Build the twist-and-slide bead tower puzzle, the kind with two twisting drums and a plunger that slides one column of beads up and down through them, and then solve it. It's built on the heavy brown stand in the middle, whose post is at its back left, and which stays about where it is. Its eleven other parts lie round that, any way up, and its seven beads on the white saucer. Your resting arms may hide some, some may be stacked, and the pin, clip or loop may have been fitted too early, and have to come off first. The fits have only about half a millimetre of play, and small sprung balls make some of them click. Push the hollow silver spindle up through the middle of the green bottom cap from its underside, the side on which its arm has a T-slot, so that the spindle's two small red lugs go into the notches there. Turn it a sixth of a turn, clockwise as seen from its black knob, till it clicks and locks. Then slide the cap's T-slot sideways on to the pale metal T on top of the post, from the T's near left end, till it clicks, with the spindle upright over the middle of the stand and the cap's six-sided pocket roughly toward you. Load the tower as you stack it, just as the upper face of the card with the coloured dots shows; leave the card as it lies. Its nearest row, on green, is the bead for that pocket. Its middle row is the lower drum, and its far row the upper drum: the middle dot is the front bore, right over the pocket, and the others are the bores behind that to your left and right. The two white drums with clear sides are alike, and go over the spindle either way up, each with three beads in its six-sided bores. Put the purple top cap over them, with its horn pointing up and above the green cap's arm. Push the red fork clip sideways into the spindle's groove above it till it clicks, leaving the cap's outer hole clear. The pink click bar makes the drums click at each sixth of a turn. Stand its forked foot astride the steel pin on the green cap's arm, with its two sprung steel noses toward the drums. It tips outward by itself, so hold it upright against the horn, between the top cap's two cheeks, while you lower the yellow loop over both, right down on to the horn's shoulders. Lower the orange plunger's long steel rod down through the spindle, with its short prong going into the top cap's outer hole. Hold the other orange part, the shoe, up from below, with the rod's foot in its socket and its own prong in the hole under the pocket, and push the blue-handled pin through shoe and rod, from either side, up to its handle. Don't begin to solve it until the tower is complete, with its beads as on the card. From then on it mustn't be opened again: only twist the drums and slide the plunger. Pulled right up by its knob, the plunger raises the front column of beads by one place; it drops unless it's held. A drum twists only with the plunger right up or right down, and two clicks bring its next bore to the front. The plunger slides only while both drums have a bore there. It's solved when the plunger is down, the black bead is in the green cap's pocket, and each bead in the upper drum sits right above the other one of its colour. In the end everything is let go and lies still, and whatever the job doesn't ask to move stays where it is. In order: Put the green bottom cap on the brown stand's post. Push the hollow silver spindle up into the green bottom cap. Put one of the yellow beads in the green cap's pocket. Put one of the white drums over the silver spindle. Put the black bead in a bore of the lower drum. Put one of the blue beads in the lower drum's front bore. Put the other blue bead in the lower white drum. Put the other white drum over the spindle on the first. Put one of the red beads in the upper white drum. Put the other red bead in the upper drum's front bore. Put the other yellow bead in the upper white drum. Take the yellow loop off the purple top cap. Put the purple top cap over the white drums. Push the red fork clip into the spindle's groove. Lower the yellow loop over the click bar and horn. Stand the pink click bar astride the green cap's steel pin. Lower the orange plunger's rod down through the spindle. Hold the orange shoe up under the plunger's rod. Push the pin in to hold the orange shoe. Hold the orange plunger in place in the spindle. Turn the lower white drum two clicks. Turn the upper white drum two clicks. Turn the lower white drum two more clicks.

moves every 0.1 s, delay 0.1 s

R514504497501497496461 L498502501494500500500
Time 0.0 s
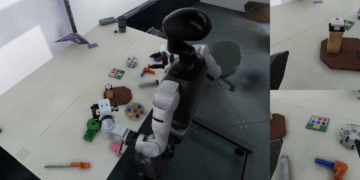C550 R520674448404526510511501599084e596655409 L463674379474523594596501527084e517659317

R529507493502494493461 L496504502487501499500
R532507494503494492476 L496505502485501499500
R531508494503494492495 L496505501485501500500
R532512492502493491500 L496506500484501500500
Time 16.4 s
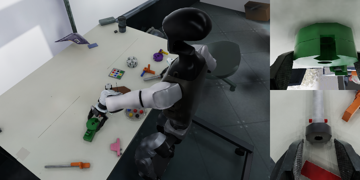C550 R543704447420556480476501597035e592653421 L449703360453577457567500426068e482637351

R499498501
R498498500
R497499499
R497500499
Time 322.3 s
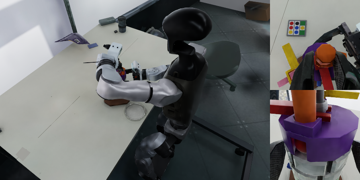C550 R479668410401509494494502600072e569661425 L483646412522571567594503465019e482599339

R500500500501512500490
R501500500501513500490
R501500500501509500504
R501500500501504500500
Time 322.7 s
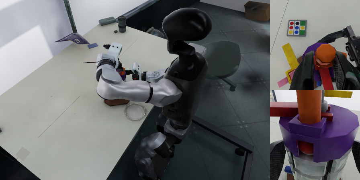C550 R479668410401509507508502600072e569664420 L483646412522571567594503466019e482599339

R501500499501501500490
hold
R501500499501501500504
hold
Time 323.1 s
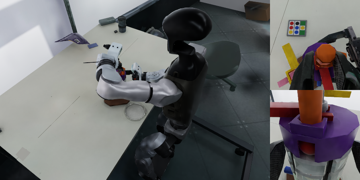C550 R479668410401509510510502599072e569664419 L483646412522571567594503466019e482599339

R501500499501501500490
hold
R501500499500500500504
R500500499
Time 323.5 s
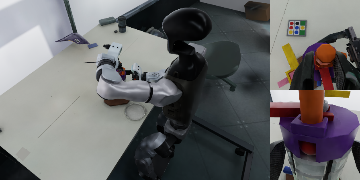C550 R479668410401509512512501599072e569664419 L483646412522571567594503466019e482599339

R500500499500500501490
hold
R500500500500500500504
hold
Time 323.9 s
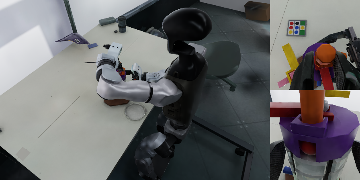C550 R479668410401508512512501599072e569664418 L483646412522571567594503465019e482599339

R500500499499500500490
hold
R500500500500500500504
R500500500500500500514 L500501501
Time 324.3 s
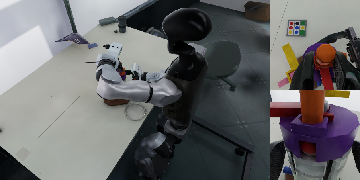C550 R479668410401509512512501599072e569664418 L483646412522571567594503465019e482599339

R500500500500500500513
R500500498499494500508
R499500498499489500500
R499499499500486500500
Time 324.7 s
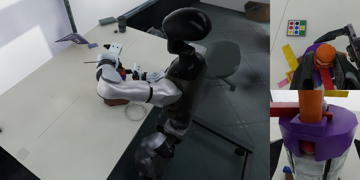C550 R479669410401509509509501600083e569664419 L483646412522571567594503465019e482599339

R498498499500486500500
R499499499500486500500
R499499500500486501500
R499499501500486501500
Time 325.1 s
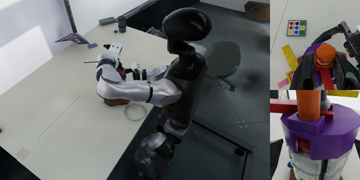C550 R479669409401509492492501600083e570661425 L483646412522571567594503465019e482599339

R499498501501486501500
R499498501501486501500
R499498502500486501500
R498498503500486500500
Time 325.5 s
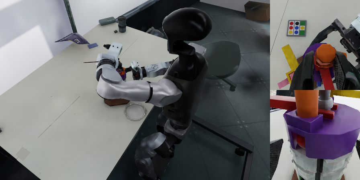C550 R479669408404509474474501597083e569659429 L483646412522571567594503465019e482599339

R498498504500486500500
R499498503500487500500
R499498504500487501500
R499497504501487501500
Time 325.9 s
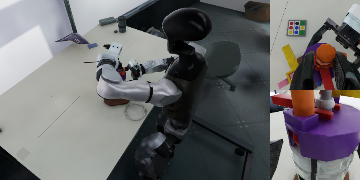C550 R479669408410509457457501590083e566657432 L483646412522571567594503465019e482599339

R498497505501487501500
R499498505500487501500
R499498505500487501500
R498497505500487501500
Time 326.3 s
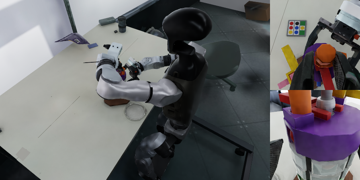C550 R480669408419509442442501581083e562655434 L483646412522571567594503465019e482599339

R498497504500487500500
R498497504500492500500
R499498505
R498497504
